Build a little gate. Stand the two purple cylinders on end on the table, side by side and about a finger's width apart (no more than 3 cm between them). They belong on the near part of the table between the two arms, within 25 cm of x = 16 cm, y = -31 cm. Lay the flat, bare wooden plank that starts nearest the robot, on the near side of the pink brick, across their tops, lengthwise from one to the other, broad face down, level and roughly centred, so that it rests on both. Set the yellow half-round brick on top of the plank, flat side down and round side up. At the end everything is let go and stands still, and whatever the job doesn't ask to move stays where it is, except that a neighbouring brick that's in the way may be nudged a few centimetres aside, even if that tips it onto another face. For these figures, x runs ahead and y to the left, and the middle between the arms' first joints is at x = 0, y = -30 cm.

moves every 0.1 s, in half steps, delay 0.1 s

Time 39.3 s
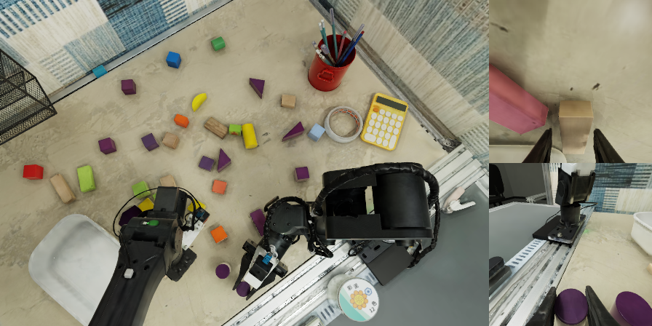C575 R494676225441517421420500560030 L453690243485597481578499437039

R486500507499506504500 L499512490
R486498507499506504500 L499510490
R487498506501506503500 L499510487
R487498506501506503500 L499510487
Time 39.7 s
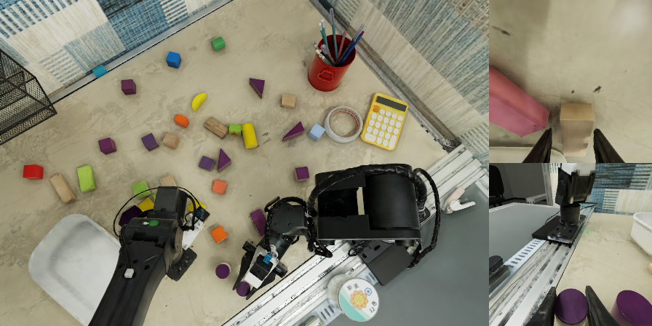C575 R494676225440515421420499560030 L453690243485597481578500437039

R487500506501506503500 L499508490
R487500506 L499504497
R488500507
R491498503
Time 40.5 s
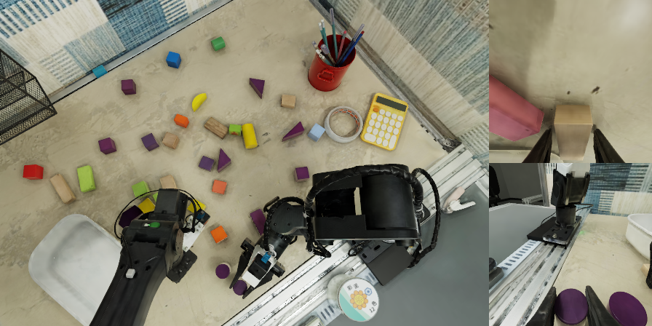C575 R492676226438515423422498562030 L453691242485597480578499437039

hold
R500500500500500500515 L501500498500502500495
R500500500500500500515 L501500498500502500495
R500500500498500499510 L500500500500502500494
L499498502500500500494
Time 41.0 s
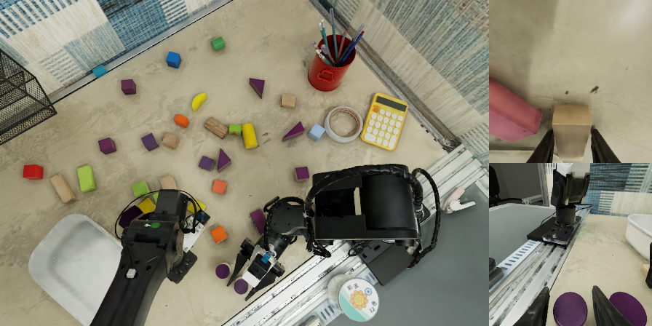C575 R492676226438515423422497562044 L453692241485597480577499437034

L499498502501500498494
L499498502501500498494
L499498502501500498494
L499498502500500500494
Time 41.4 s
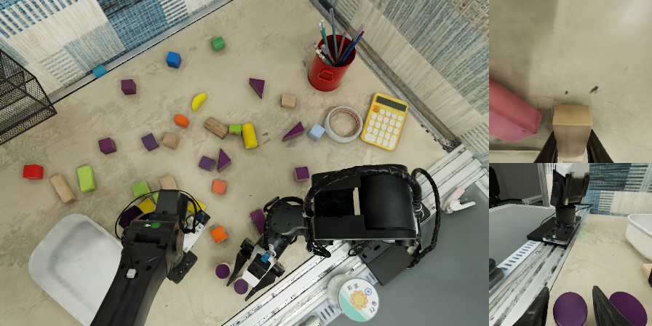C575 R492676226438515423422498562044 L453692241485597480577499437025

L501498503500500500494
L502498501501500498495
L499498502501500498495
R510484511 L499476502500500500507
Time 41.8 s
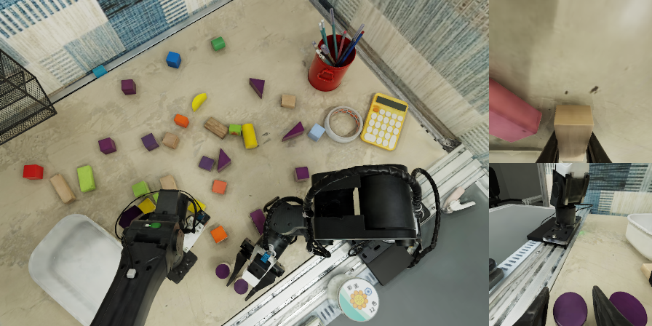C575 R492676226438515423422498562044 L453692241485597480577499437024

R517466521 L502456501
R533454541502500497500 L502436501
R542448556502502497500 L501422503
R550460562501502491500 L500418500
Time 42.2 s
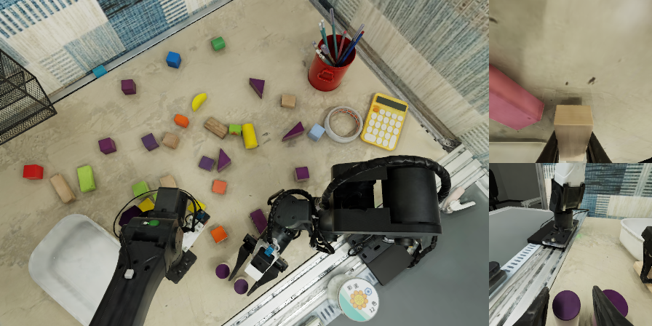C575 R494668232435513425424496565044 L453687242485597479577499437024

R535490566500508478500 L508424503501488498500
R519510570499514468500 L514434504500478500500
R508522560499516466500 L516446505500474500500
R495522562497518465500 L523460505498466499500
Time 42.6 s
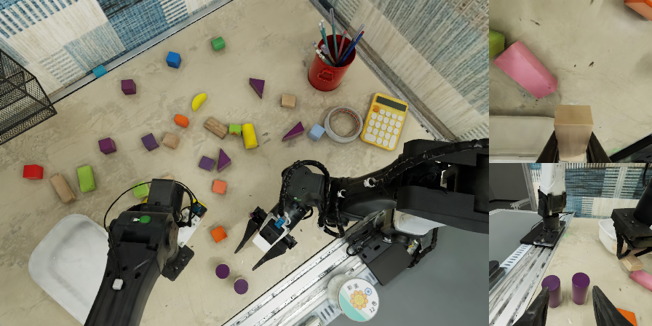C575 R495665245429518432431501572044 L454677245485597481581501441024

R486520565497522465500 L531472504497458498500
R484516557498520470500 L531482504497460498500
R480512563501524469500 L533488500497456498500
R478512567502526468500 L535488494495454497500
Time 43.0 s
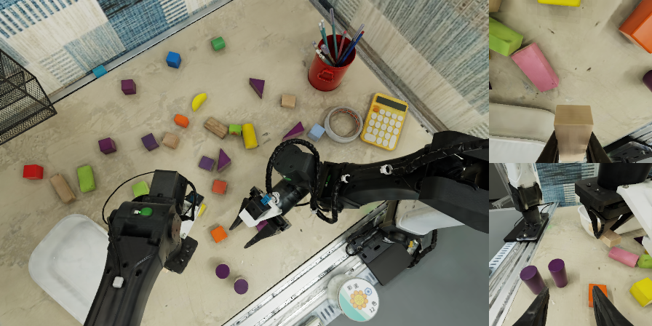C575 R492667255425528440440511579044 L457674246488597479589501455024

R478510562501524472500 L529488495497458498500
R478508567503526471500 L533486493497456498500
R480512571502528468500 L535486490497454498500
R482512564503526471500 L533486490497458498500
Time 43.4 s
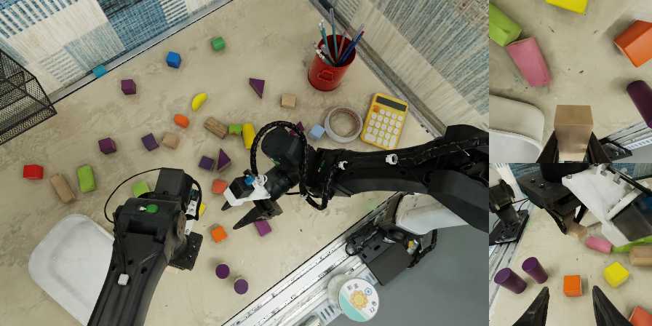C575 R486667266422538451453517587044 L461673245493597477596501474024

R481514569503528471500 L534486489498456499500
R482522572501528465500 L533482486498454499500
R486522565499526466500 L530482486498458499500
R484520571499528466500 L533480483499456497500
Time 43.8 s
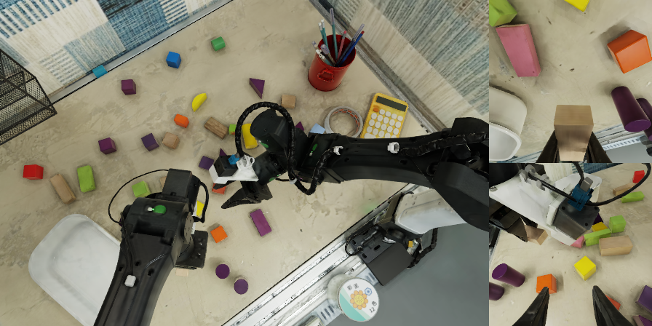C575 R481667277420547463468519593044 L465672243497597475600501492024

R488522573500530464500 L535476480501454498500
R490522566499526466500 L530476479501458498500
R487520571499528466500 L531474475501456498500
R486520572500530464500 L528476468499452497500
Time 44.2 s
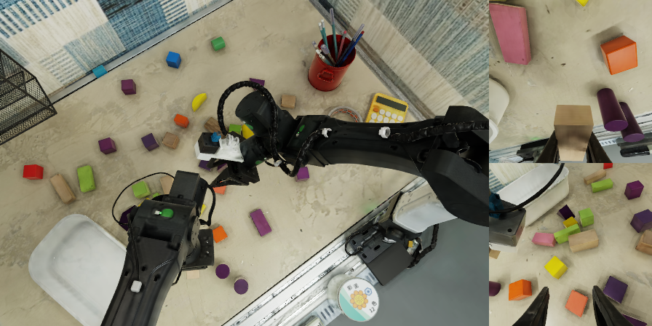C575 R477668287422557472481521596044 L469671242501597475600501509024

R489518564498528467500 L525478469498458499500
R488518569499530466500 L525478469498456499500
R487520571498532463500 L525478469501454498500
R490518563499528466500 L523482469499458497500
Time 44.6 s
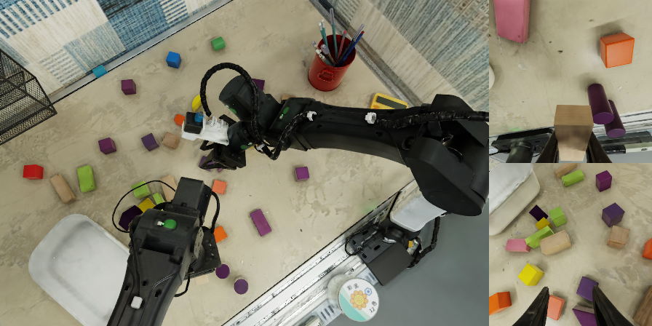C575 R472669298427566483497521598044 L472669238506597476596501528024

R488518566499530466500 L521482468501456498500
R488520569498532463500 L523482469501452498500
R491518561499528466500 L519486472501458498500
R493518565500530464500 L518484469501456498500
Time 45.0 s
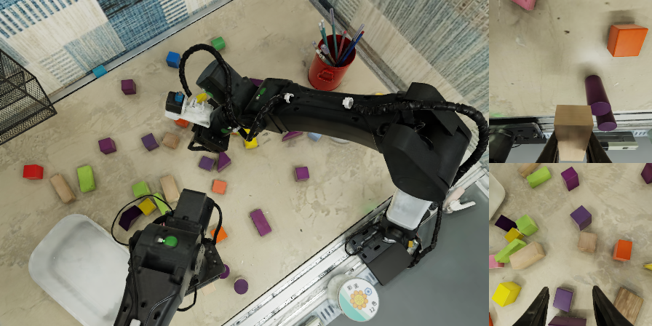C575 R464670311436576496515519597044 L475668233511597477588502548024

R498520568499532461500 L518486469504452498500
R502518559499528466500 L516488472503458499500
R509520563499532461507 L519496474502456497500
R519522565498534456507 L523504477502454497500
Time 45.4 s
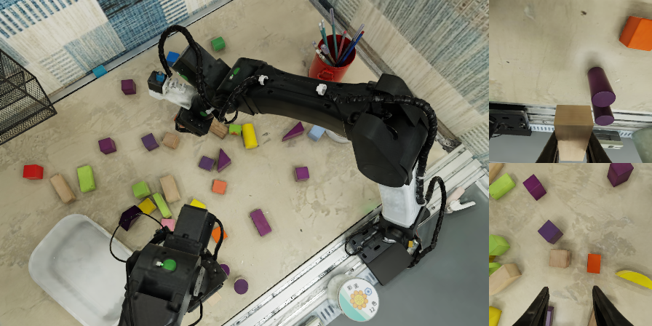C575 R460671321446584505530514594047 L477667229514597481577501564024

R520518554498528463500 L520506480501464498500
R536520550498526463511 L517500489502474497500
R555524543496526462511 L511494502504484498500
R550520545498524463507 L506494502504490498500
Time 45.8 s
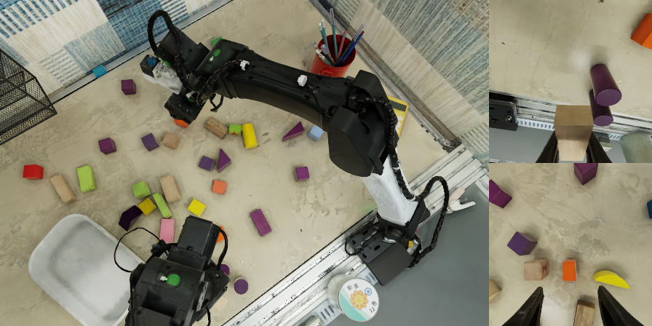C575 R459672331458590513544508589060 L480668226517597482568502573024

R544518531498518470500 L504494498504494498500
R545524520495514471510 L504494498
R543528511494512472510 L503494495
R537528510495510475506 L502496497
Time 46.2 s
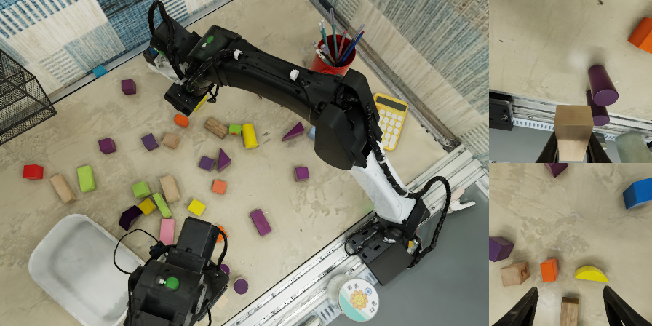C575 R461673336467593516551504586068 L480668226518597484566500575024

R537528510495508478500
R535524509495508478500
R531520511496508481500
R531518511496508481500
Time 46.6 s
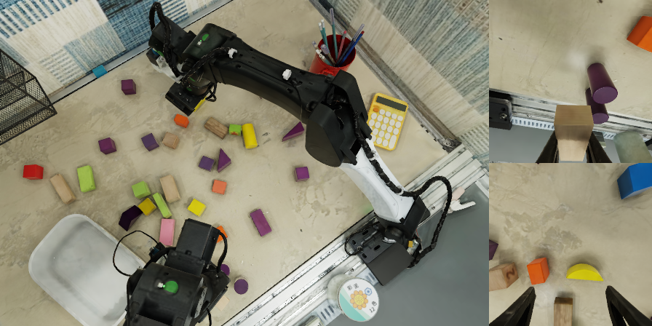C575 R463676339474595516554500584071 L480667226518597484566500575024

R533520508496506481500
R531516504497504483500
R529512500495504485500
R525508498496502488500
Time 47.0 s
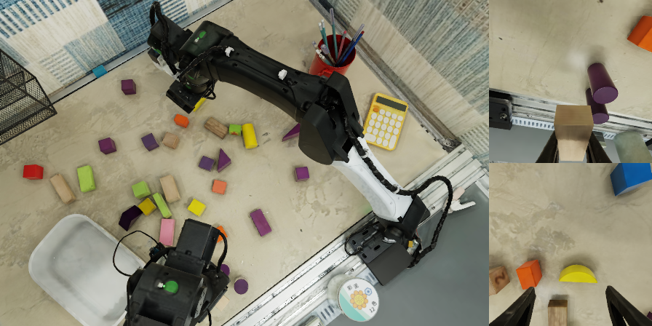C575 R464678340478596516556499583071 L480667226518597484566500575024

R521506497497502491500
R521506497497502491500
R521506497497502491500
R518506498497502493500
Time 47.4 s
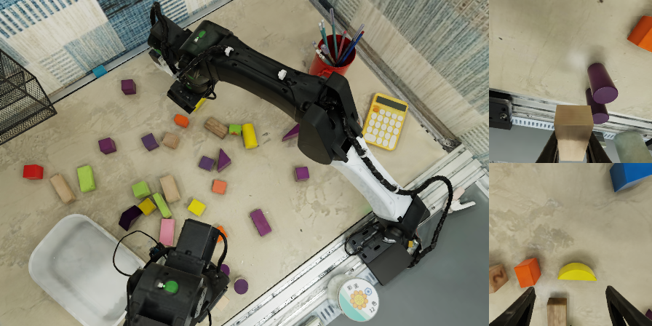C575 R466678340480597516557498582071 L480667226518597484566500575024

R512504500
R507504500
R504504498
R502504497
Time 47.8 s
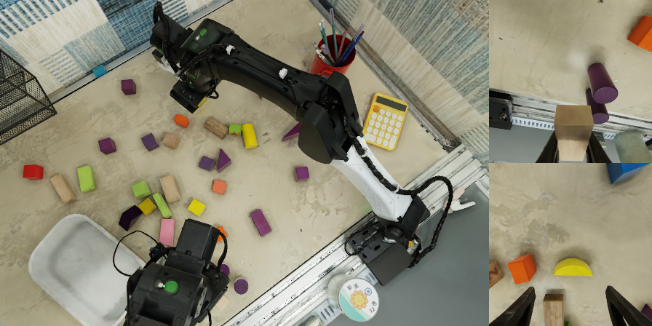C575 R467678340482597515557498582071 L480667226518597484566500575024

R502502497
hold
hold
R497496501
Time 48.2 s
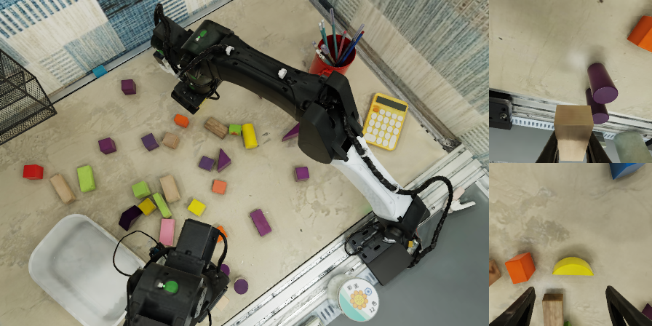C575 R468680340483597515557498582071 L480667226518597484566500575024

R497494501
R497494501
R497494501
R497494501
R496492499
R494492501
R494492501
R496492502
R494504506 L518502509498498499500
R495518508500502500500 L536504519
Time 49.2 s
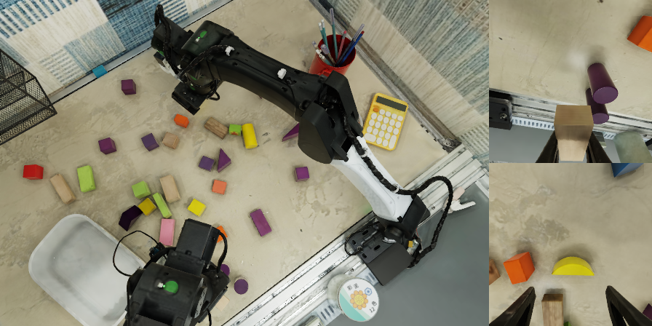C575 R468680340483597515557498582071 L480667226518597484566500575024

R493532510 L549508527498496499500
R496542509498504496500 L552512537498492499500
R497544508498502496500 L539510535501490498500
R500554507497504493500 L528516530501488498500
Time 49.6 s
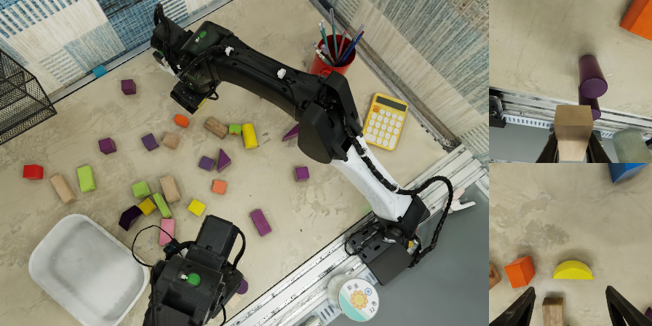C575 R467681340482597515558498582071 L487669228518597482567501574024

R501554506497504493500 L520520525501488498500
R504550505497504493500 L516520523501490498500
R505548503497502493500 L513524516500492500500
R506544502497502493500 L508526510498494499500
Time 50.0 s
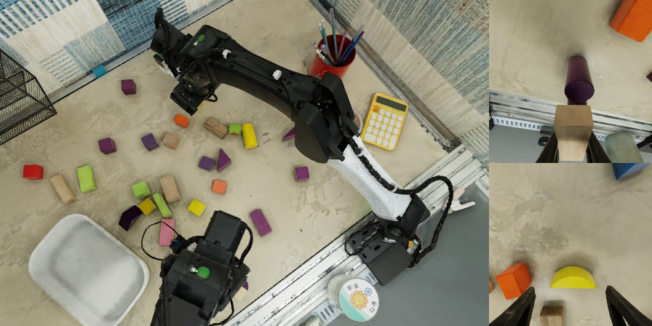C575 R466683341482597515559498581071 L489671230519597484565499576024

R507546500496502492500 L506528506497494501500
R509546501496502492500 L502528504494494501500
R509546501496502492500 L502528504496494499500
R509542501496502492500 L502528504497494501500
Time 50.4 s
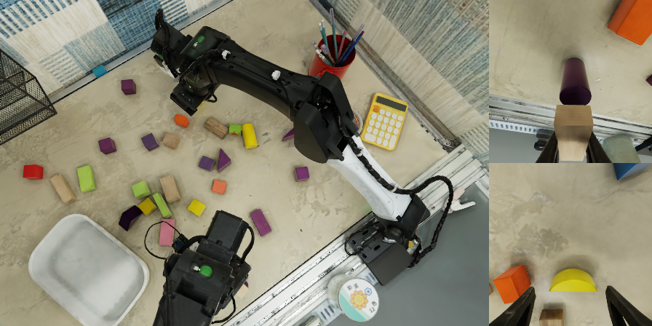C575 R466685341482597515559498581071 L490673231520597485564499577024

R509542501496502492500 L501526503497494501500
R510540499496500492500 L501520506497496501500
R510538499496500492500 L501516506
R507536500496500492500 L501514506
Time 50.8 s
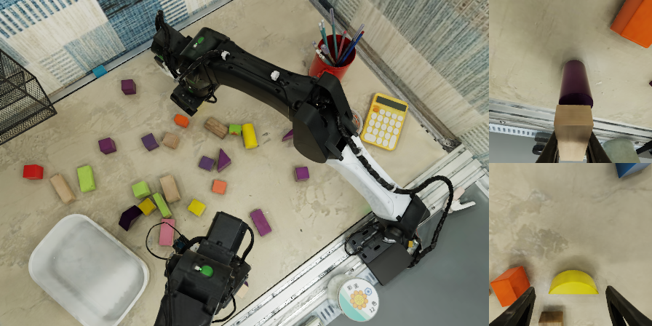C575 R466685341483597515559498580071 L490675230520597485564499577024

R509536501497500493500 L501514503494496501500
R507530500497500493500 L501514503494496501500
R506516502 L501512503494496501500
R503504502 L501508503
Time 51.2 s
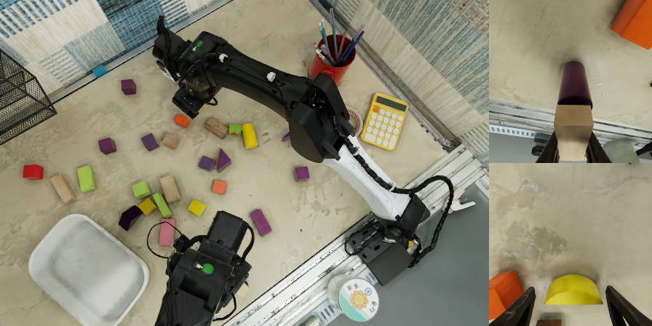C575 R467690341485598514559498580071 L490676230520597484563500577024

L501502503
hold
R500496500
R500496500
